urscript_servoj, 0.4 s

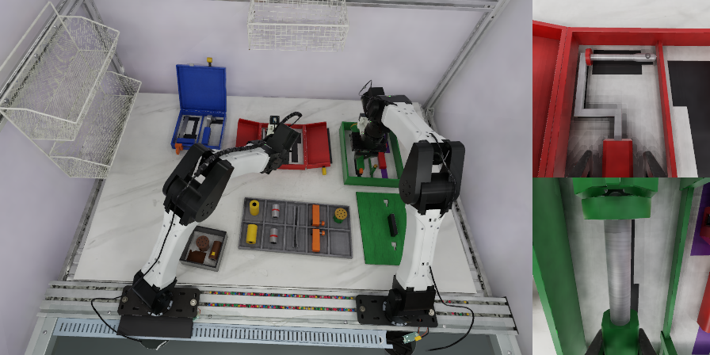R joints 6 131 111 -66 0 7, 458 -259 51, 6 1 -100, -2 -100 -1, 22. L joints -37 131 91 -13 -24 -29, 486 24 27, 68 -1 -73, 0 -100 1, 37. Camera -110 45 853, 51 0 -86, 3 -100 2
servoj([0.1027, 2.2880, 1.9325, -1.1471, 0.0031, 0.1189]) # right
rq_move(196) # right
servoj([-0.6407, 2.2905, 1.5797, -0.2186, -0.4241, -0.5043]) # left
rq_move(155) # left

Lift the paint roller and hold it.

servoj([0.1041, 2.3410, 1.9547, -1.1530, 0.0023, 0.1199]) # right
rq_move(255) # right
servoj([-0.6396, 2.3119, 1.6096, -0.2321, -0.4316, -0.5082]) # left
rq_move(168) # left
